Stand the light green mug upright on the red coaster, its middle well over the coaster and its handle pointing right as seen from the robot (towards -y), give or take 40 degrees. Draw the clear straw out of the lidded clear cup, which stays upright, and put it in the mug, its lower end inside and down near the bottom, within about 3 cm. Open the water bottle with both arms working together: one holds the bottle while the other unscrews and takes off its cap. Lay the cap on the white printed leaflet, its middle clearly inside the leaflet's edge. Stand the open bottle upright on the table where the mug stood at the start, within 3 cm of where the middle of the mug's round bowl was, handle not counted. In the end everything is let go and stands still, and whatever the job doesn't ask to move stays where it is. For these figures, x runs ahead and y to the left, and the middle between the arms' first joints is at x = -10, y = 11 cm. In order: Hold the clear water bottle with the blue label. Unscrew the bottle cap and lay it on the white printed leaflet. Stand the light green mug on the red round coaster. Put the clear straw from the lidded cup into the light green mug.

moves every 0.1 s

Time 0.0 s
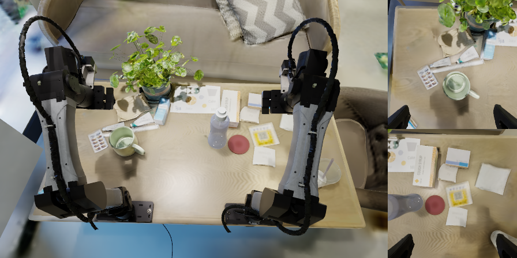C561 R564653354503589546600497499093 L425653361499588547600502499093

L514506503499486490500
L528512507498472480500
L552522512495467470500
L567527515493466464500
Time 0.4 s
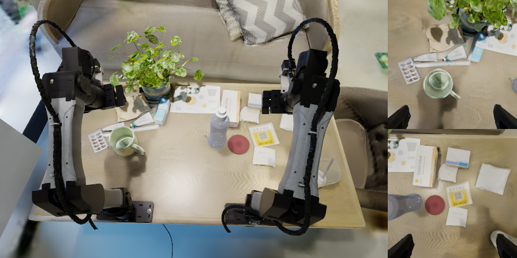C561 R564653354503589546600497499093 L435657361506590543597485517093

L576528517490468460500
L581527518488469456500
L582525517484471454500
L584523515482474452500
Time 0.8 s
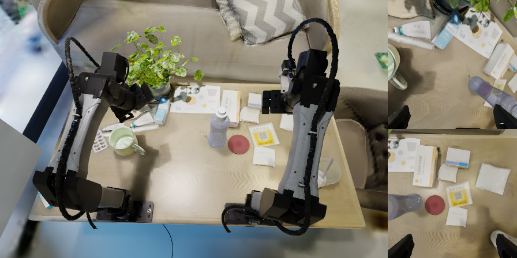C561 R564653354503589546600497499093 L460668364531589533578456545093

L583521512476478452500
L583521508472482453500
L578522504466487457500
L573525499461491460500
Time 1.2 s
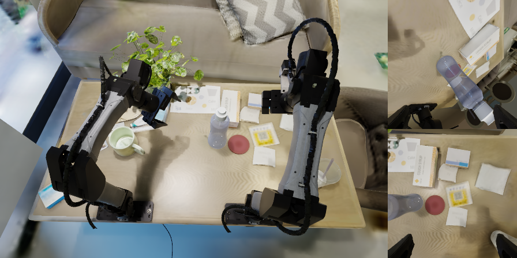C561 R564653354503589546600497499093 L483678364560578515548449571093

L563525494455495466500
L556525487450499471500
L547520488450503478500
L541513492451505483500
